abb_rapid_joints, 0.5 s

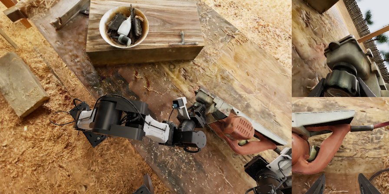R joints -13 92 70 -32 -3 -19, 418 -316 161, 59 -8 -80, 7 -99 15, 55. L joints -49 123 62 30 -60 -85, 420 -29 81, 94 24 -26, 35 -47 81, 53. Camera 130 -3 748, 20 22 -95, 78 -63 2
T_ROB_R: MoveAbsJ [-12.9,92.3,70.5,-31.6,-3.1,-18.8], vmax, fine, tool0;
T_ROB_R: g_MoveTo 55.1;
T_ROB_L: MoveAbsJ [-48.8,122.8,61.8,29.8,-59.6,-85.2], vmax, fine, tool0;
T_ROB_L: g_MoveTo 52.7;

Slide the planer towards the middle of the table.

T_ROB_R: MoveAbsJ [-20.3,87.2,59.0,-17.1,-22.2,-46.8], vmax, fine, tool0;
T_ROB_R: g_MoveTo 56.3;
T_ROB_L: MoveAbsJ [-48.5,121.5,62.1,28.1,-57.6,-86.6], vmax, fine, tool0;
T_ROB_L: g_MoveTo 42.0;
